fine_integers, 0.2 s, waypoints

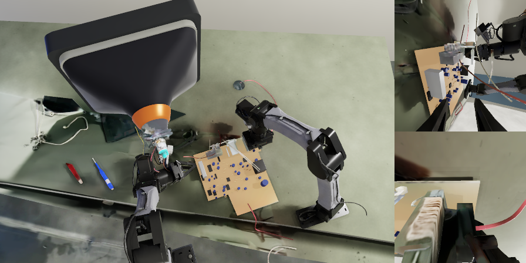R 321 -153 48, -19 -3 -98, 2 -100 3, 52. L 301 130 99, 11 -94 -31, -3 -32 95, 40. Camera 59 178 1156, 33 -10 -94, -29 -96 0
32147,-15324,4788,30978,340,-2945,5228,30080,12986,9938,18902,489,1206,3974

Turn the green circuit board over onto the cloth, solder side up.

32367,-18028,8441,31131,370,-2608,1144,30668,12239,10161,18722,364,1216,4048
